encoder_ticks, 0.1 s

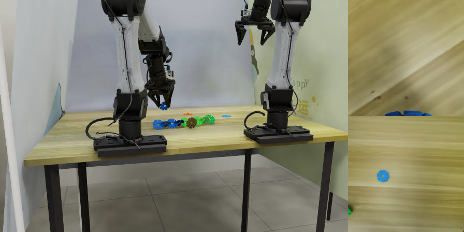R joints -12 78 97 -85 -5 -11, 274 -272 302, 43 0 -90, 0 -100 0, 94. L joints -27 81 47 -33 4 7, 270 78 72, 31 -23 -92, -58 -82 1, 38. Camera -812 306 262, 95 -24 -21, -24 -97 0
1913,2930,3154,1084,1990,1923,94,1738,2973,2581,1675,2093,2124,38

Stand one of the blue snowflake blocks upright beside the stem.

1913,2930,3154,1084,1990,1923,95,1609,2775,2423,1792,1912,1851,32
